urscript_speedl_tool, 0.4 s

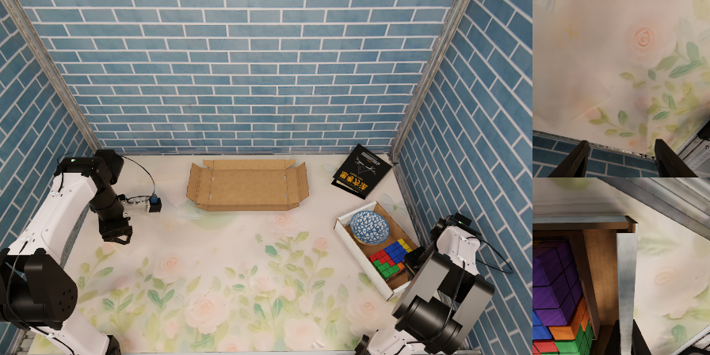R 407 832 326, -3 100 -1, 45 1 -89, 9. L -372 727 417, -1 100 -1, 36 -1 -93, 60. Camera 895, 0 77 64, 100 0 0

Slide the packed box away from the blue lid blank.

speedl(in_tool([-0.001, 0.001, 0.000, 0.00, 0.00, 0.00]), a=5) # right
rq_move(255) # right
speedl(in_tool([0.000, 0.000, 0.000, 0.00, 0.00, 0.00]), a=5) # left
rq_move(86) # left
